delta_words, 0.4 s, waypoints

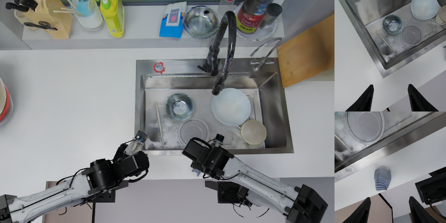R 150 951 27, 2 100 -3, 90 -3 -43, 65. L -105 896 74, 25 87 43, 87 0 -50, 59. Camera 1239, 0 97 25, 100 0 0

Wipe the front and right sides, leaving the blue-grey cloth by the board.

R left 16 down 2 away 3 tipaway 1 cw 6 tipleft 1 open 1 L left 17 down 6 near 7 tipnear 2 cw 4 tipleft 2 open 1
